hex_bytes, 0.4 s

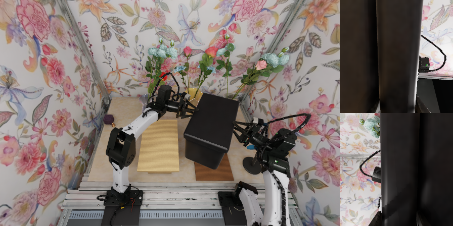R 307 543 372, -70 5 71, 5 100 -2, 37. L 135 556 467, 97 10 -23, 9 -100 -3, 39. Camera 878, 1 77 64, 100 -1 0

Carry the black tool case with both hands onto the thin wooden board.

7C8A1B81B8028057FFA488075D58387FE7FB7FAA48
